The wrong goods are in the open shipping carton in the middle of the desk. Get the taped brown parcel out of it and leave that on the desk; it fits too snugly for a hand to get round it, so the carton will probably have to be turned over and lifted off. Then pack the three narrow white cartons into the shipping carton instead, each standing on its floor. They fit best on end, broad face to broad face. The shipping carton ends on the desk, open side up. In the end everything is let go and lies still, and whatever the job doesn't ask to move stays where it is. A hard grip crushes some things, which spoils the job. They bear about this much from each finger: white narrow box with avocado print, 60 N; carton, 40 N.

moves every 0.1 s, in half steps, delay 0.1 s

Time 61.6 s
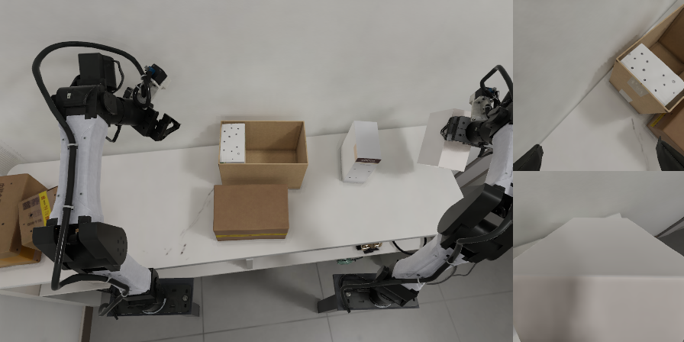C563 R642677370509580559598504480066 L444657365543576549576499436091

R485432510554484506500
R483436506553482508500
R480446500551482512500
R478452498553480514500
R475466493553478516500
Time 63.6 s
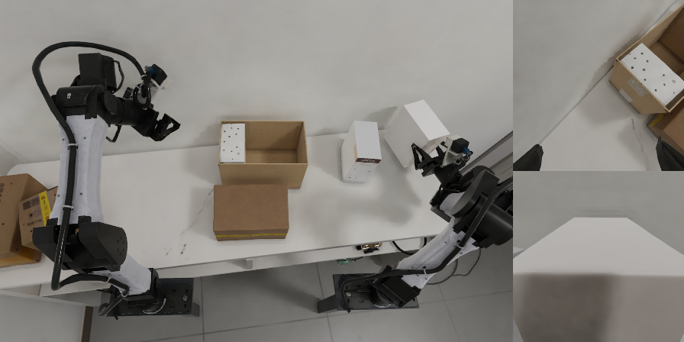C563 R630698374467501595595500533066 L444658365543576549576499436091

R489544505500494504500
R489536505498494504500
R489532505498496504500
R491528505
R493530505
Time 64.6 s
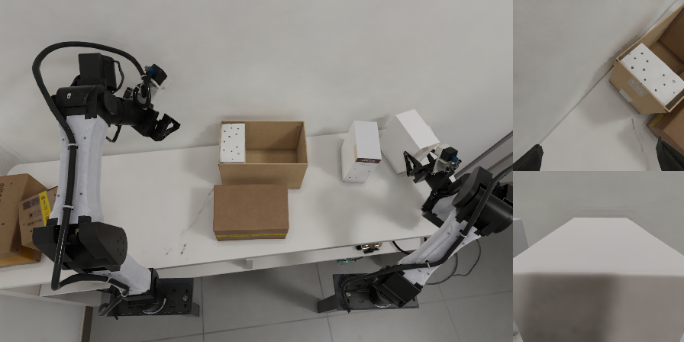C563 R629708374466500594594500534066 L444658365543576549576499436091

R497510506
R497510506
R497510506
R497510506
R497508506
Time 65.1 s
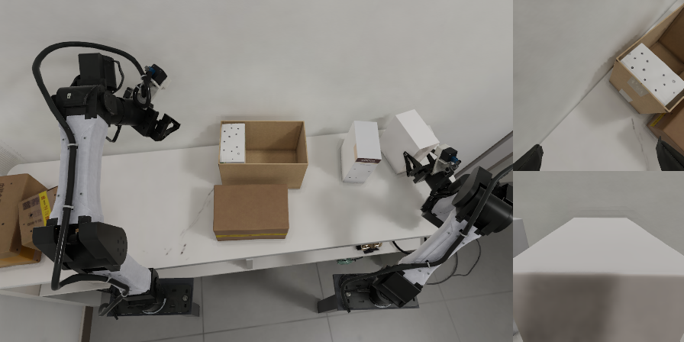C563 R629708374466500594594500534066 L444658365543576549576499436091

R497508506
R498508504
R498508504
R498506502
R500506500
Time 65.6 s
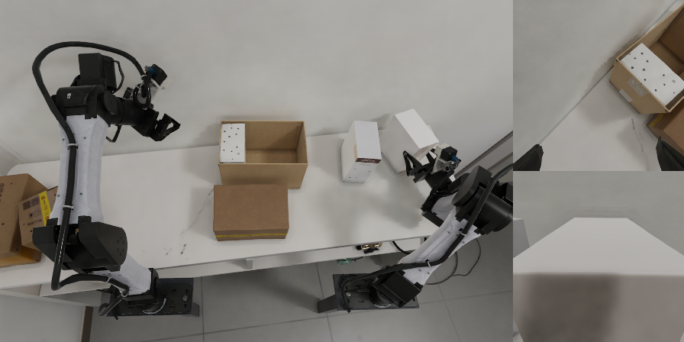C563 R629708374464499593593500536066 L444658365543576549576499436091

R500506500
R500506500
R500504500498500502525
R500502500498500502525
R502496500500500500515
R506488499
R508488499
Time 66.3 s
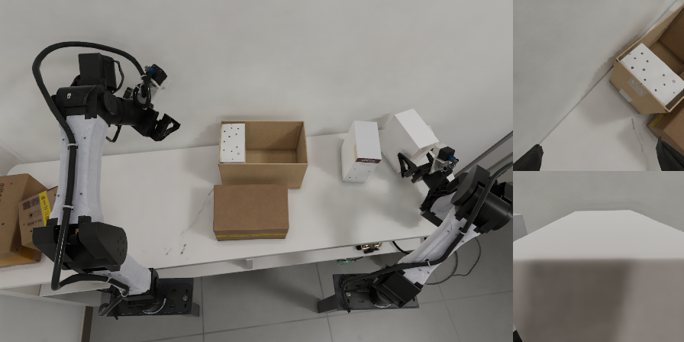C563 R627710375463501593593503537090 L444658365543576549576499436091

R508488499
R508482497499502494500
R508478497493502493500
R508458497490502485500
R512430497491502475500
R514416498490500465500
R518410502488500459500
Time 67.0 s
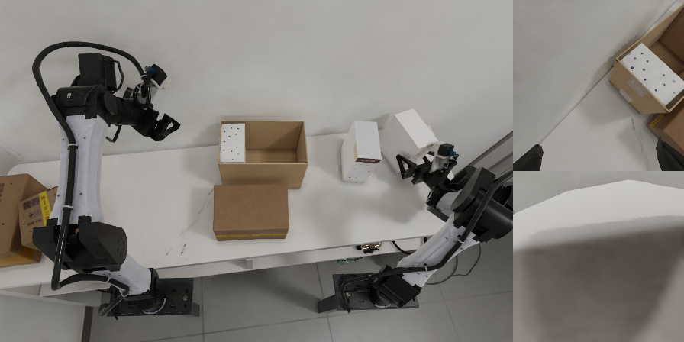C563 R626712373462521590592519535090 L444658365543576549576499436091

R521408508489498453500
R521410512487496450500
R515426528485496450500
R510438539483496452500
R507450545482496458500
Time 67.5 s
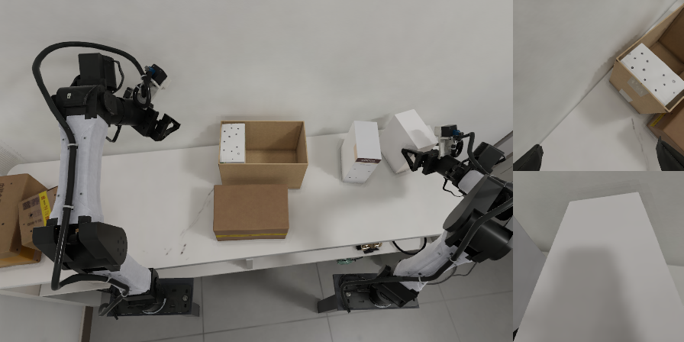C563 R626703374462544581593515535090 L444658365543576549576499436091

R511456543484500462500
R514466538485502468500
R515482530486502476500
R514492524486502482500
R512494521488502485500
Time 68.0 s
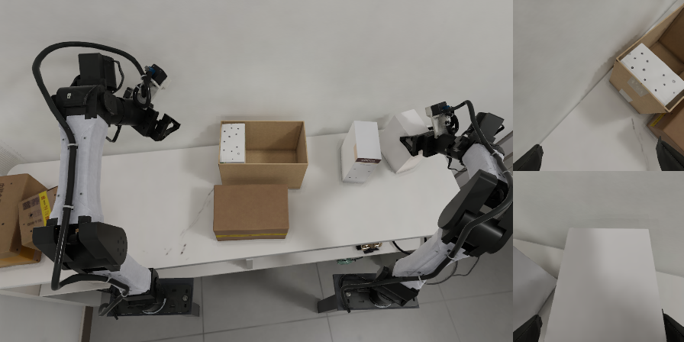C563 R625698381468562572593505537090 L444658365543576549576499436091

R510488521490502485500
R508484523491502487500
R508484523491502487500
R508488517495502489500
R511490511499502492500
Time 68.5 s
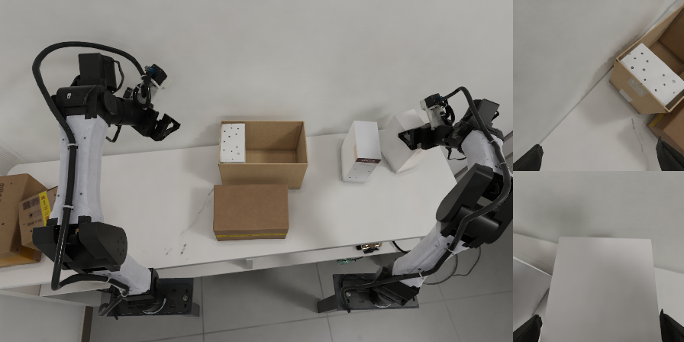C563 R624697384472571565593503536090 L444658365543576549576499436091

R512490505
R510490505
R508488505
R508488505
R506490503
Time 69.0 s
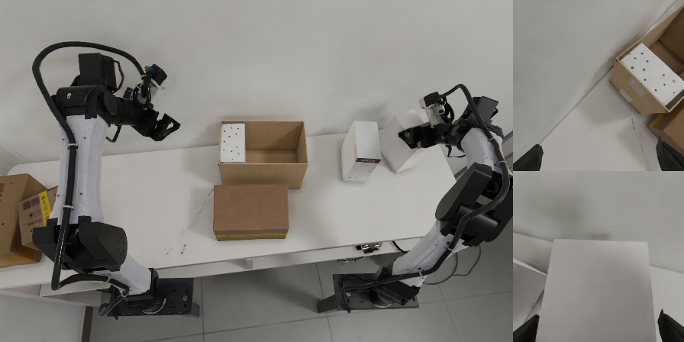C563 R625697385474572565593502536090 L444658365543576549576499436091

R504494500
R502496500
R502496500
R502496500
R502496500
hold
R502496500502502500500
R500498500502504500500
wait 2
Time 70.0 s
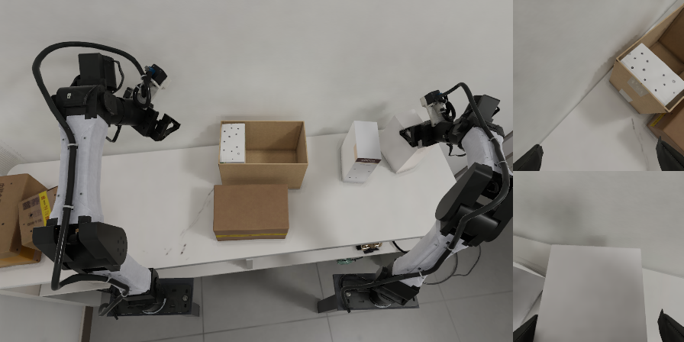C563 R625696386475571566593500536090 L444658365543576549576499436091

R499502494
R499500494
R497502494
R496500496
R496498498500500500494
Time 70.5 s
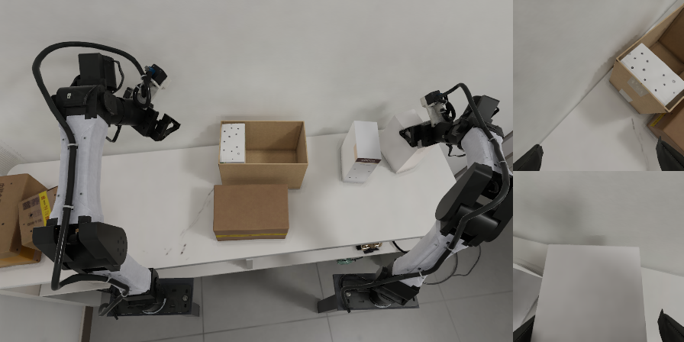C563 R625697385475571565594501534090 L444658365543576549576499436091

R498494500500500500494
R498494500500500500488
R500494500500500500488
R500494500500500498488
R500496500500500498488
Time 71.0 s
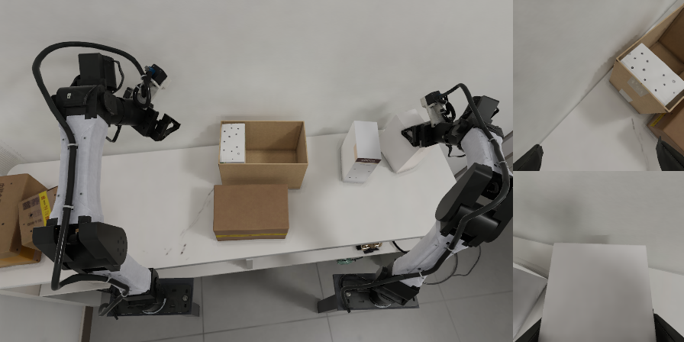C563 R625697385475571566594501534074 L444658365543576549576499436091

R500480500500500498488
R500464500500500498488
R500426502502500498488
R499390508506500497488
R489362511510506483494
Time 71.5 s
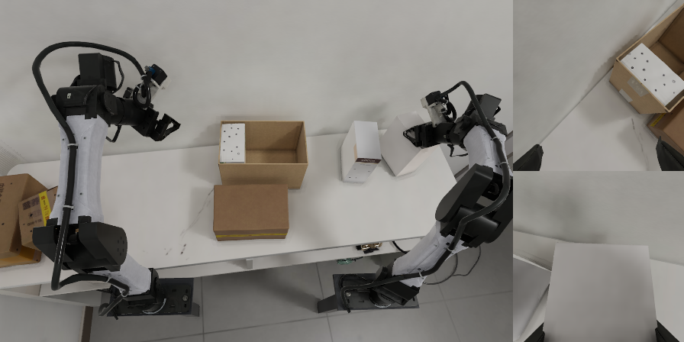C563 R625695382475575561594505533066 L444658365543576549576499436091

R477344512513512469494
R460344496512520461494
R459344486515528457504
R459348471516536460500
R460352461518542462500
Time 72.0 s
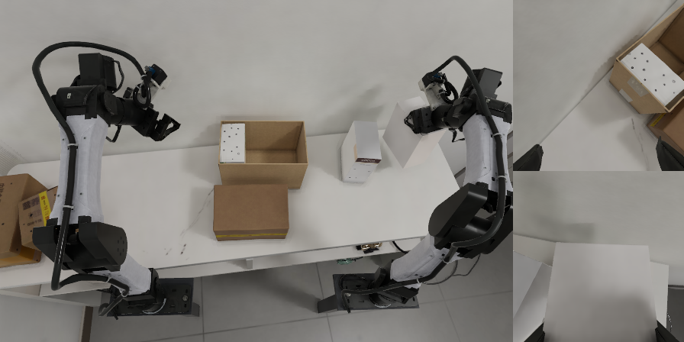C563 R616674380493579561596488526066 L444658365543576549576499436091

R452356457522544468500
R446358458525544475500
R438366459530542483500
R432374460533540492500
R437394467532534499500
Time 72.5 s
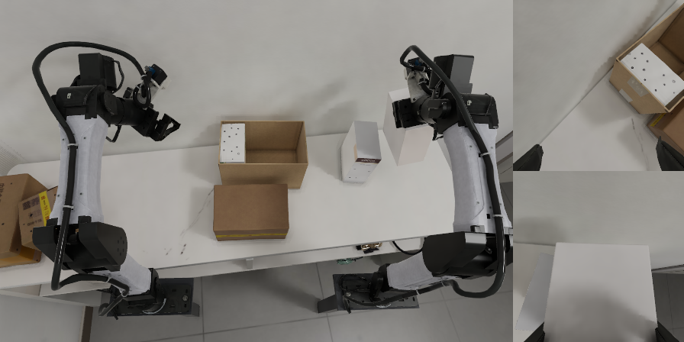C563 R595652369518574564595471508066 L444658365543576549576499436091

R444410476532530503500
R450422482530528505500
R471436489524524505500
R466440494525520509500
R456444497525516511500
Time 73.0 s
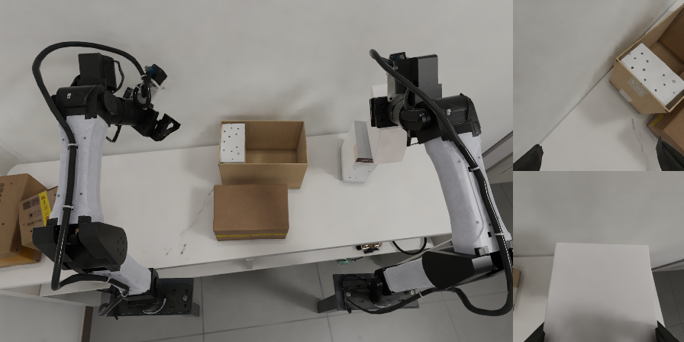C563 R582645364521570569596473497066 L444658365543576549576499436091

R434446495525512513500
R454450499521512510500
R455458505521512510500
R449466511519510510500
R428474512517508512500
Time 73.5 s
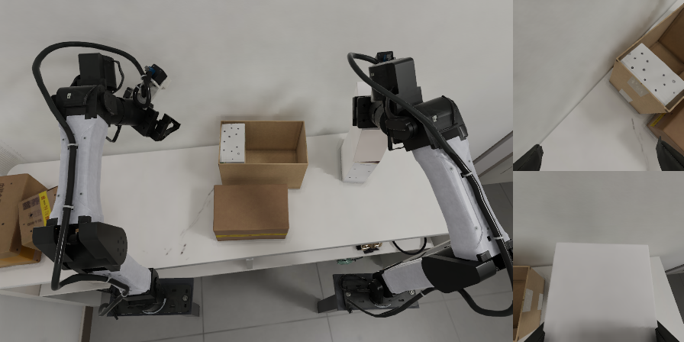C563 R569641362517566573598481494066 L444658365543576549576499436091

R448476517515508510500
R447482520515508510500
R444484520515508510500
R425484520517504510500
R444484520515506508500
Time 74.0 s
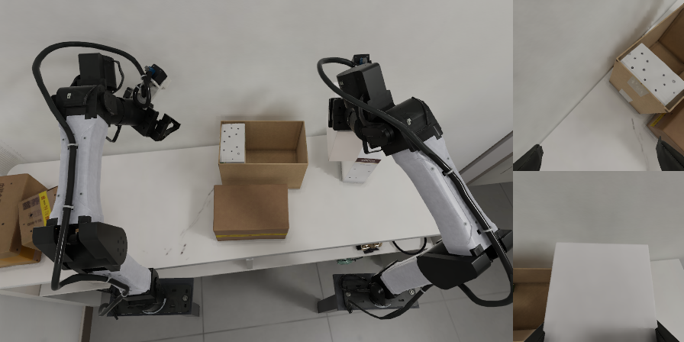C563 R554642362511565575599487496066 L444658365543576549577499436091

R445486522515506508500
R441486522517506508500
R425488522519504510500
R444490520515504508500
R454496519512506505500
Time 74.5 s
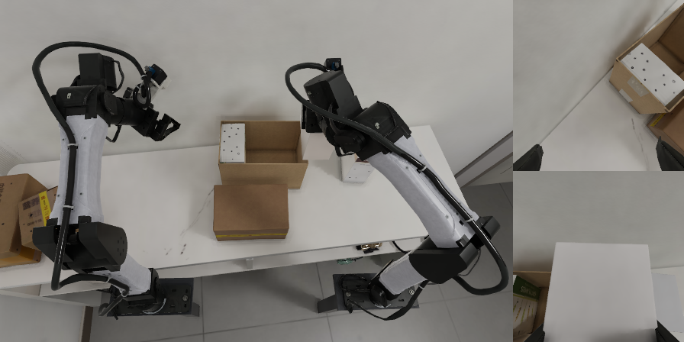C563 R538644363503561579600494500066 L444658365543576549577499436091

R462496520512506503500
R456496519514506503500
R460496518512506503500
R470496517510506501500
R482494516510508499500
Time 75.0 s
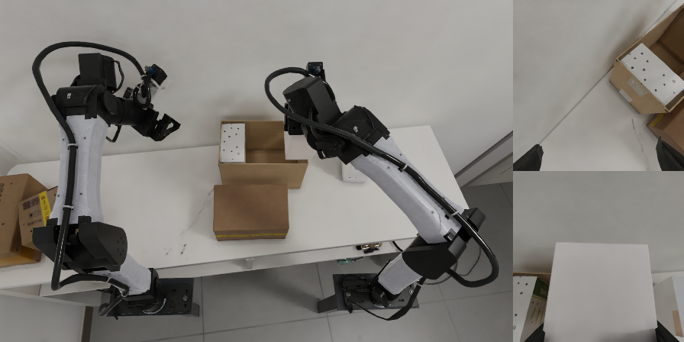C563 R530646363501560580600497502066 L444658365543576549577499436091

R484490516512508501500
R484488516512506501500
R484492516510506501500
R484498514508506499500
R480500514508506499500
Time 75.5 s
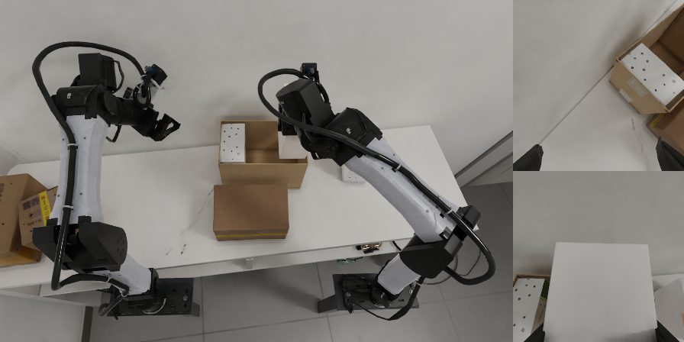C563 R527646363499558581600499502066 L444658365543576549577499436091

R482500514508506499500
R488498515508506497500
R496496516508508497500
R498496516508508497500
R498496514506508497500
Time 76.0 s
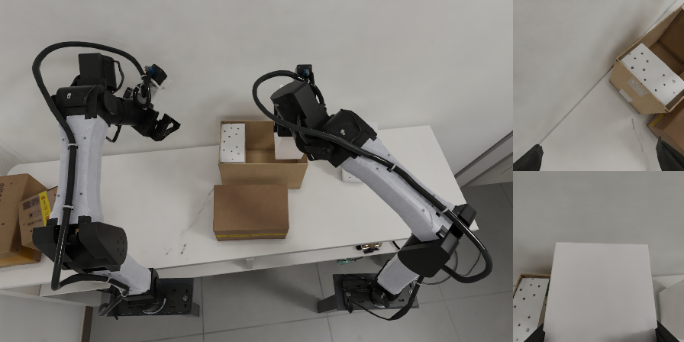C563 R525647363498558582600499503066 L444658365543576549577499436091

R498498514506508497500
R499496512506506499500
R499490508506504501500
R502486502
R502490500
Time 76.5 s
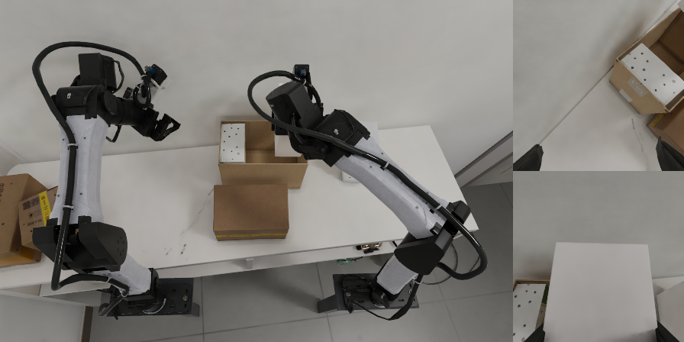C563 R525647365502556583600497499066 L444658365543576549577499436091

R500492500
R500492500
R498492500
R498492500
R498492500
hold
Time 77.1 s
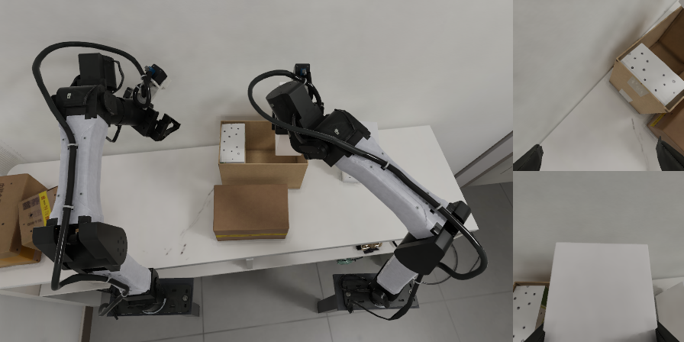C563 R525647365502555583600498499066 L444658365543576549577499436091

hold
hold
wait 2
R500516498498498500500
R498532496496494500500
R501544488494494497500
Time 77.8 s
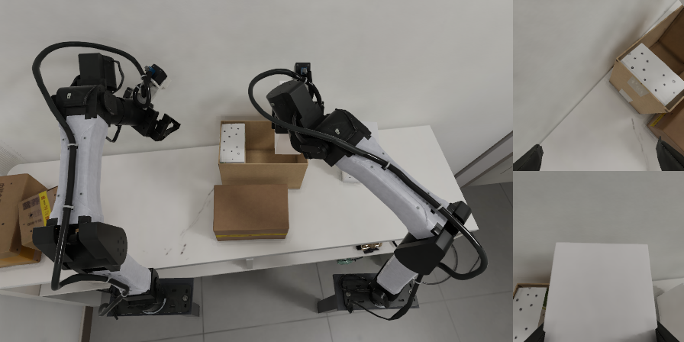C563 R524646366501554584600499499066 L444658365543576549577499436091

R507556477492496495500
R509544471494496497500
R511532469
R515530475
R516536486
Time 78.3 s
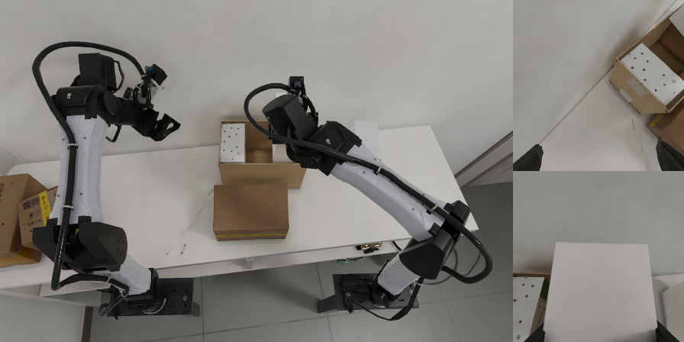C563 R523655364501556583600497501066 L444658365543576549577499436091

R514550498492500497500
R515564508485500494500
R514578522479500492500
R512600534473500489500
R511600531473500487500
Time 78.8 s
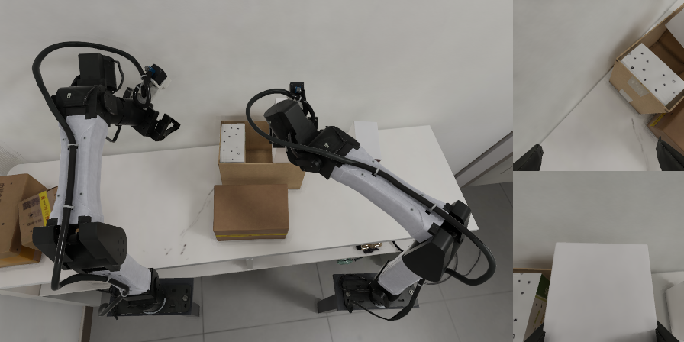C563 R523661365501559581600498501066 L444658365543576549577499436091

R507600525473498487500
R510594519477498489500
R512594521479500488500
R514594516483500488500
R517592508485498488500
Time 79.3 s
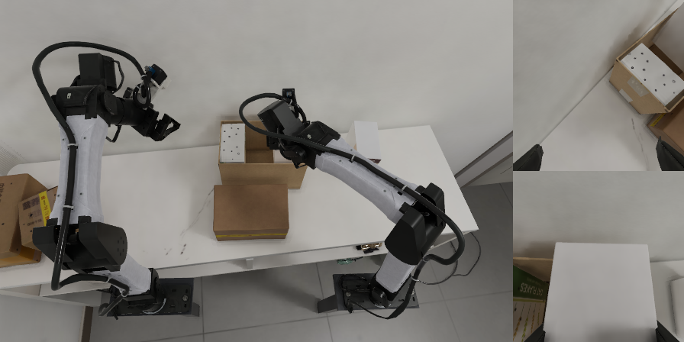C563 R523678371505568573600492501066 L444657365543576549577499436091

R520586500487498491500
R524580499487500489500
R525574497489500489500
R523562496489500489500
R525558495489500489500
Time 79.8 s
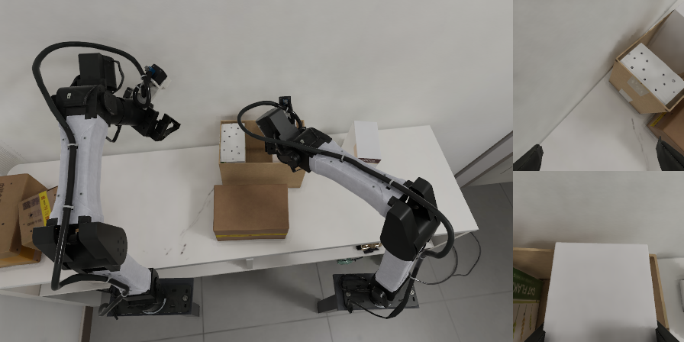C563 R523686372505569572600491501066 L444657365543576549577499436091

R523554496491500491500
R525558495491500491500
R525560495489500489500
R525558495489500489500
R525556495491500489500
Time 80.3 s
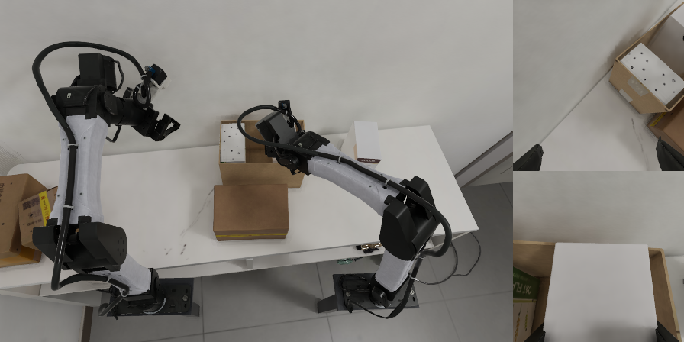C563 R523689372505569572600490502066 L444657365543576549577499436091

R525550495491500489500
R527546493489502489500
R525540495491502491500
R525540495491502491500
R525538495491502491500
R525538495491502491500
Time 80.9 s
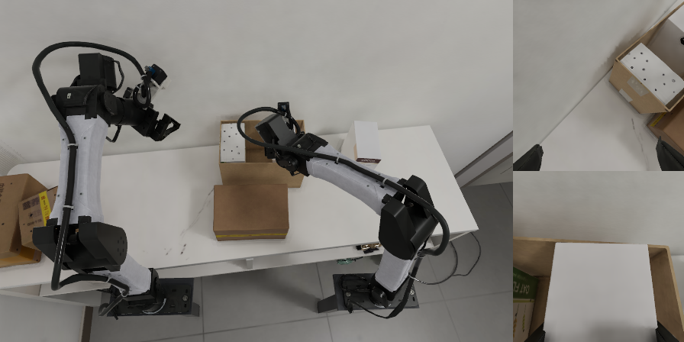C563 R523691372506569572599490502066 L444657365543576549577499436091

R523534496493500491500
R515524496495500493500
R506510497
R502506498
R502506498
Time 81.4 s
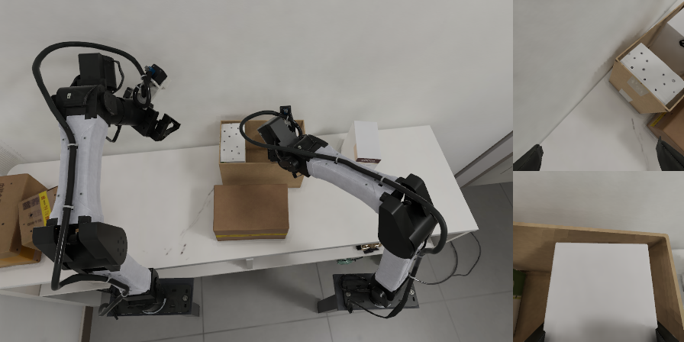C563 R525695371508571570599487501066 L444657365543576549577499436091

R502504498
R502506498
R502504498
R502504498
R502504498
R502504498
R502504498
R502504498
R502504498
R502504498
R502504498
R502504498
R498504500498500500514
R494502499498500500511
R492500499498500500506
R490498501
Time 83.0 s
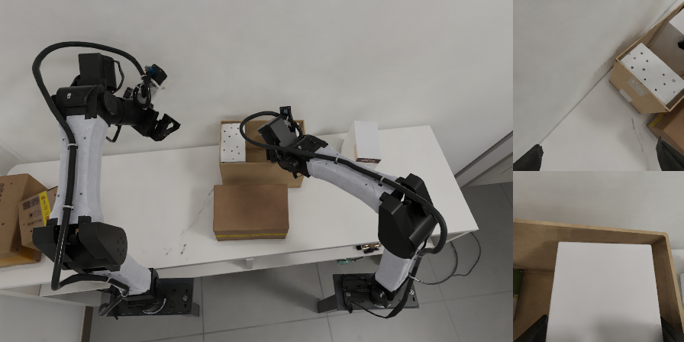C563 R526695371509571569599486502077 L444657365543576549577499436091

R490482501
R490466501
R487428505
R483394508505500507500
R495370510509500509500
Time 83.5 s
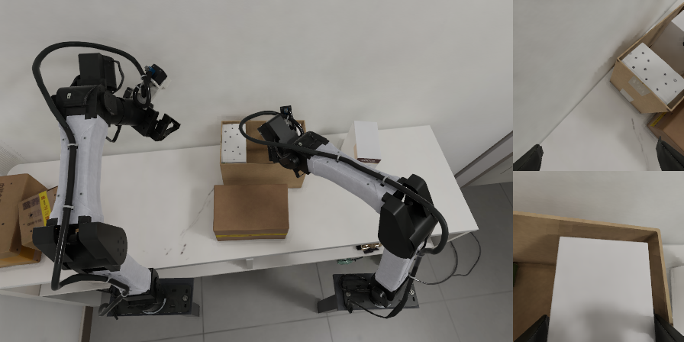C563 R528692369513574566598481503077 L444657365543576549577499436091

R510364503511500509500
R539398496510500505500
R559418494513502507500
R576434488511502507500
R554454486508500505500
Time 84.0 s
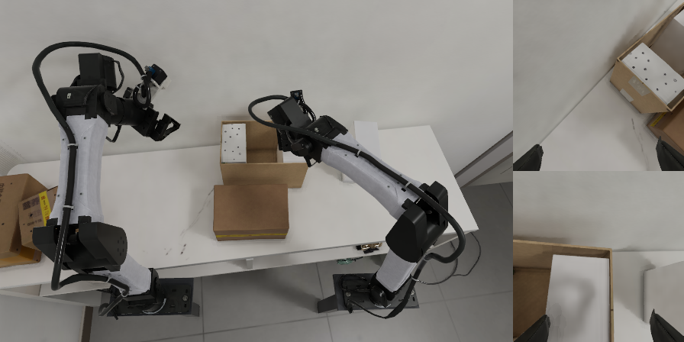C563 R536678369515573567598478501077 L444657365543576549577499436091

R549474491505498507514
R553486494505498509514
R571492492503500510507
R545482493505498513500
R539484494504496515500
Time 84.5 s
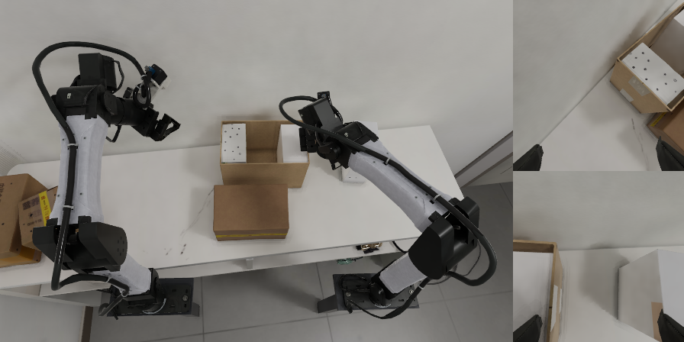C563 R552678368520571567597476497090 L444657365543576549577499436091

R542494499504496519500
R561502498504498521500
R534492498504496519500
R531494495504492521500
R534498498506492523500
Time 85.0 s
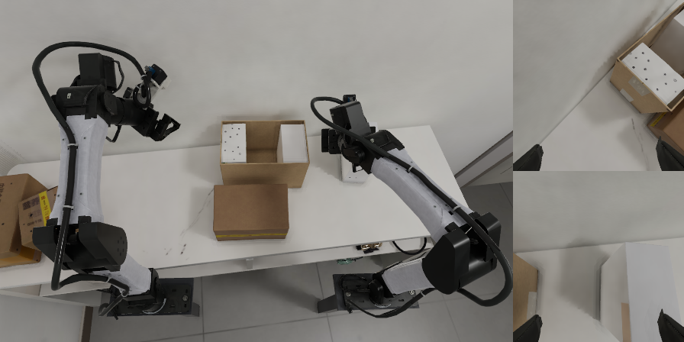C563 R566681368518572567598482493090 L444657365543576549577499436091

R553504494504496523500
R527496495504492521500
R517492494506490521500
R513490495508490521500
R517490494508492519500
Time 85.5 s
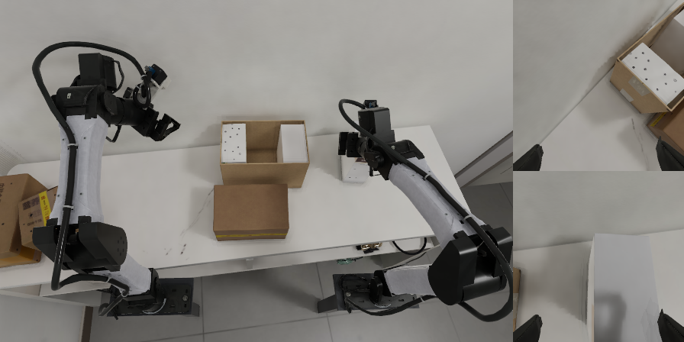C563 R579686366515573567599488490090 L444657365543576549577499436091

R511488495508492519500
R502486496506492517500
R492482499506490515500
R488478501509490513500
R490478501509492513500
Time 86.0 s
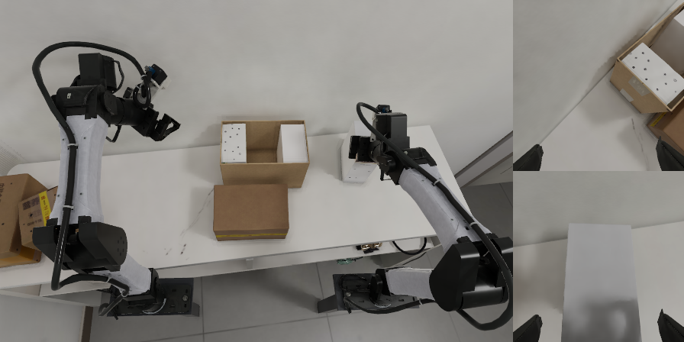C563 R585688365513574566599492490090 L444657365543576549577499436091

R494478499509494513500
R496478500509494513500
R494478499511494513500
R492478501511494513500
R486476502509492513500
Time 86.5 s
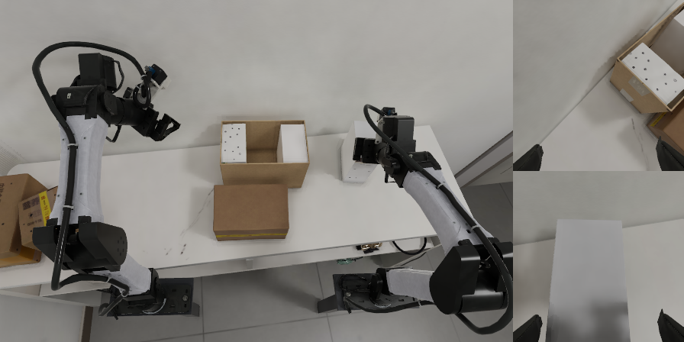C563 R588689364512573567599493489090 L444657365543576549577499436091

R481476504509492513500
R479474504509492511500
R479474504509494511500
R481472504509494511500
R481472504509494511500
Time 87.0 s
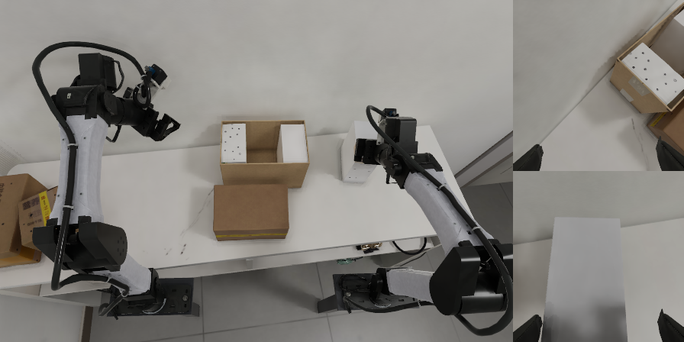C563 R588690364510574567599495490090 L444657365543576549577499436091

R483476504507496509500
R489482505505498507500
R493488505
R495488506
R497488506
